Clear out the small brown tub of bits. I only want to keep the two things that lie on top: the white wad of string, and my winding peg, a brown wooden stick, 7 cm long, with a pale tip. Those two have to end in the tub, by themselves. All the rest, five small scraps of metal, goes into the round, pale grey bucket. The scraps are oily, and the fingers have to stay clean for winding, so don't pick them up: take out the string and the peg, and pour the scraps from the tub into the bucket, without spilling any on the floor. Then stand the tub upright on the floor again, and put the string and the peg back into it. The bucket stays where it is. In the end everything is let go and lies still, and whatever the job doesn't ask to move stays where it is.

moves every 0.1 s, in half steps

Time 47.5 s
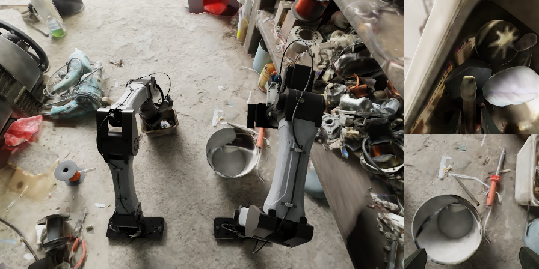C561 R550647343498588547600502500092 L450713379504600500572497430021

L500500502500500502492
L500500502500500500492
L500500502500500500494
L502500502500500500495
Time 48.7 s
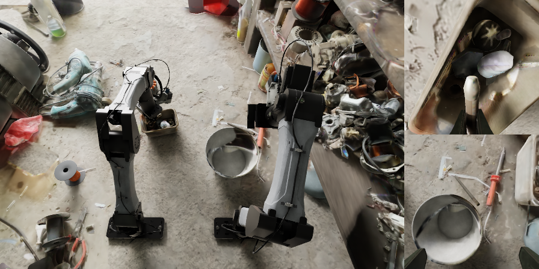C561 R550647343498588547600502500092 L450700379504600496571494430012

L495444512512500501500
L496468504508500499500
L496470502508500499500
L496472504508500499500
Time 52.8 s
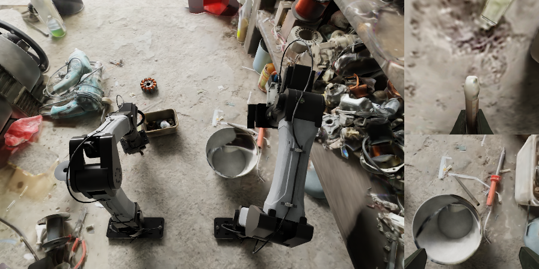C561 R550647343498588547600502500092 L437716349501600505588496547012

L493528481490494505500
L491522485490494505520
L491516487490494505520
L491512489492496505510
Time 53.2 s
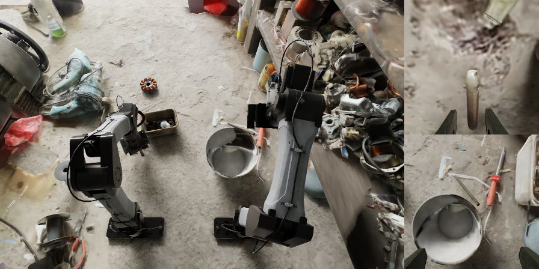C561 R550647343498588547600502500092 L437717349501600504588497548030

L493510490494496504500
L493510490494496504500
L493510490492496505500
L493510490492498505500
L493508492494498504500
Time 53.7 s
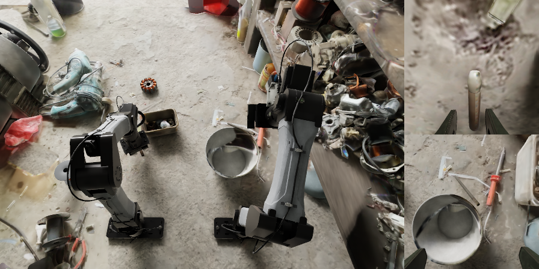C561 R550647343498588547600502500092 L437717348500600503587498549030

L494506494496498504500
L496504496
L498504496
hold
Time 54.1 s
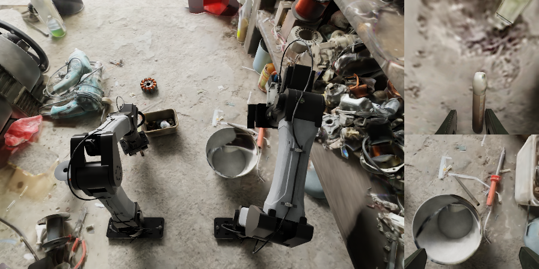C561 R550647343498588547600502500092 L436717348499600502587500550030

hold
hold
L501492508
L499482518
L499448520
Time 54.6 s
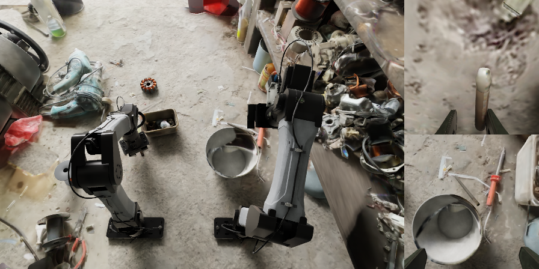C561 R550647343498588547600502500092 L436718347499600499587502550030

L500416524506500500500
L512382531510494501500
L522356547516488501500
L546368581522472500506
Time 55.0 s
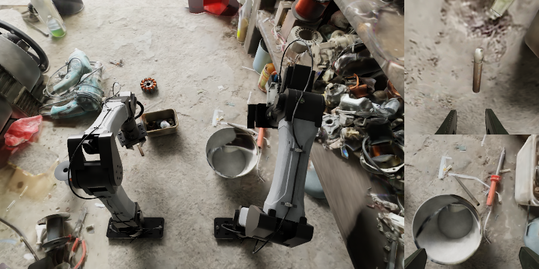C561 R550647343498588547600502500092 L438701349499600494585504553032

L572396605522458500506
L593438617516444499508
L603470621508432495505
L597484611506430496506
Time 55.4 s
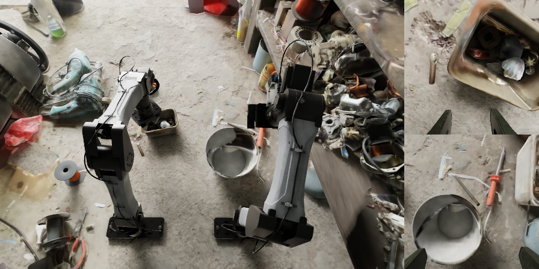C561 R550647343498588547600502500092 L452691368498600500570501571041

L588484604510430495500
L561500572510446497500
L539518545508462497500
L518516523504478498500
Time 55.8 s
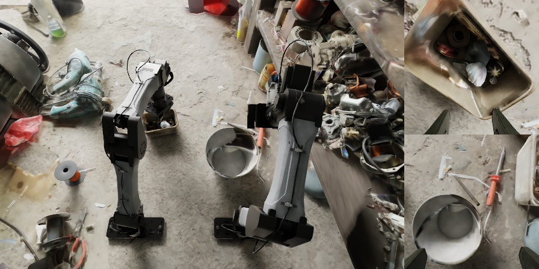C561 R550647343498588547600502500092 L461693377498600500550501587044

L511504517506488498500
L509494515508496497500
L509492515508498497500
L509492513508500499500
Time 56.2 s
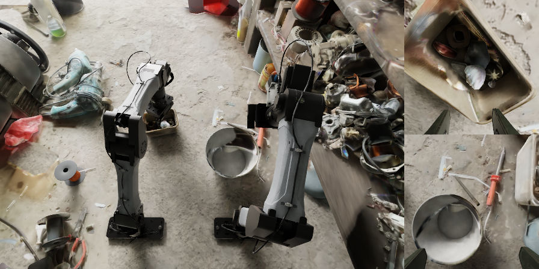C561 R550647343498588547600502500092 L461694378499600500547501588044

L509492513508500499500
L509492509
L506492506
L504492504
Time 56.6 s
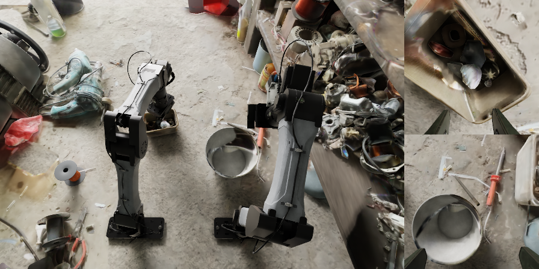C561 R550647343498588547600502500092 L462694379499600502547499588044

L502492504
L500492504
L500492504
L500494502
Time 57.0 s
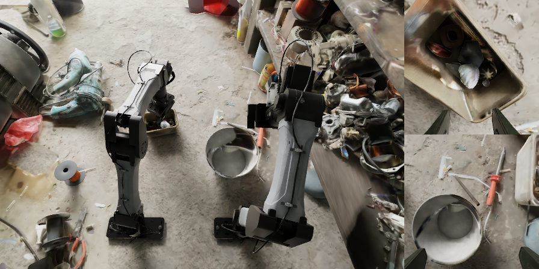C561 R550647343498588547600502500092 L462694379499600503547498588044

hold
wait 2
L496516500492506501500
L492536503484512501500
L490562503478514500500
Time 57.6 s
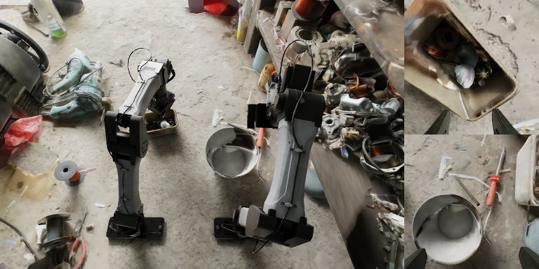C561 R550647343498588547600502500092 L462693381499600504548497588044

L488590495470518500500
L489590487470514500500
L491578487476508498500
L491560487484504495500
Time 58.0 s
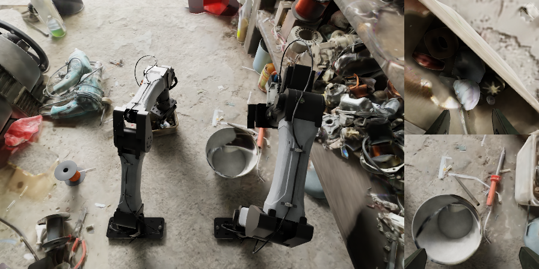C561 R550647343498588547600502500092 L462705381497600493553508584044

L491554489486502495500
L491558485486502495500
L492564479484502495500
L492558477484502495500
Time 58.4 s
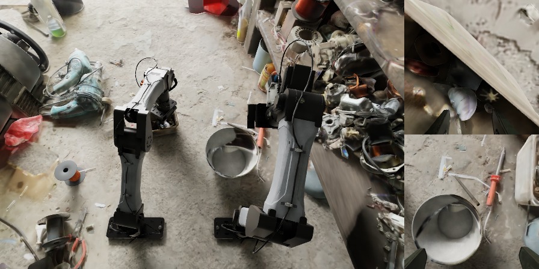C561 R550647343498588547600502500092 L462708382497600493554507584044

L492548475484502495500
L492540479486500497500
L492538479486500497500
L492536479486500497500
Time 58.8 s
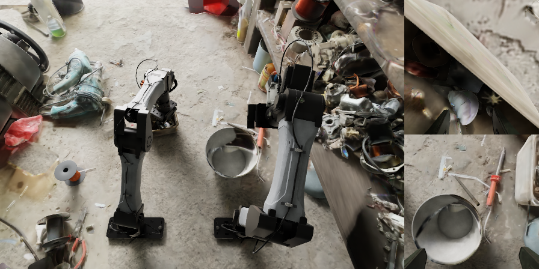C561 R550647343498588547600502500092 L462709381498600492554508584044

L492536479486500497500
L495530484488500497500
L497520490492502497500
L500510494
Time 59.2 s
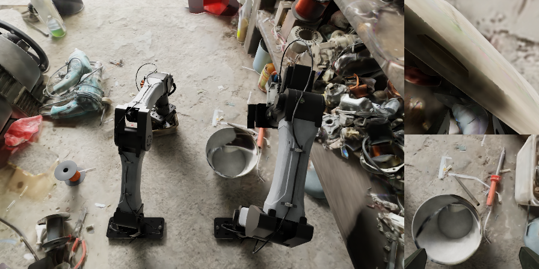C561 R550647343498588547600502500092 L461713379499599487554511584044

L502502496
hold
hold
hold
L500498500500498502495
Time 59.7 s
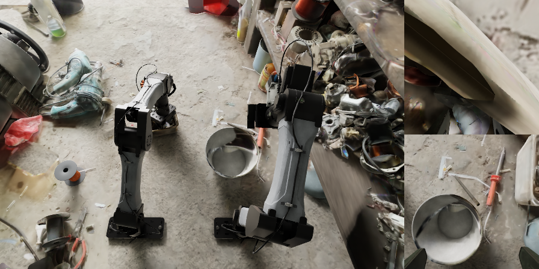C561 R550647343498588547600502500092 L461713379500599487555512583043

L500498500500498502495
L500498502500498500492
L500498502502500500492
L500498502502500500492
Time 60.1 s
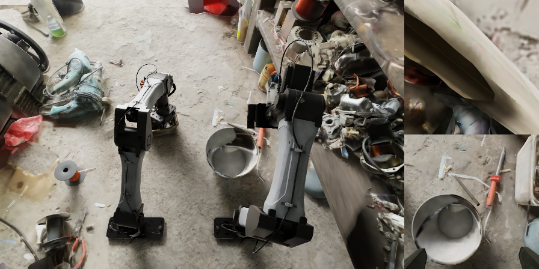C561 R550647343498588547600502500092 L461713379500599487555512583032

L500498500500500500492
L500498500500500500492
L500498502500500500492
L500498502502500500492
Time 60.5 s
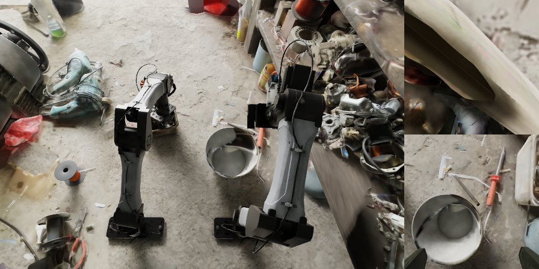C561 R550647343498588547600502500092 L461713379500599487555512583027

L500498502502500500495
L500490506500500500495
L501480510500500500506
L501456516506500500500
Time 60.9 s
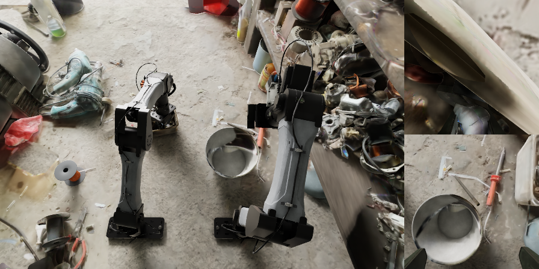C561 R550647343498588547600502500092 L461712379499599485555513583027

L499438518512500499500
L499416516516500499500
L497396516520500499500
L497384520526500498500
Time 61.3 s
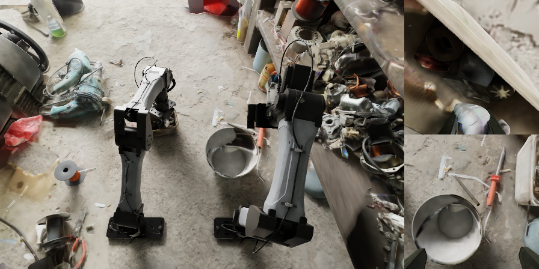C561 R550647343498588547600502500092 L461705379499599486555512583027

L496376520528500498500
L495400516524500498500
L495428514520500499500
L495452508514500501500
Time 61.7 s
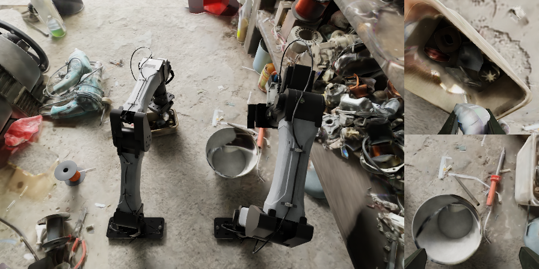C561 R550647343498588547600502500092 L461696381500600493555506584027

L494458506512500501500
L494458506512500501500
L494458506512500501500
L494462506512500501500
L494470504510500501500
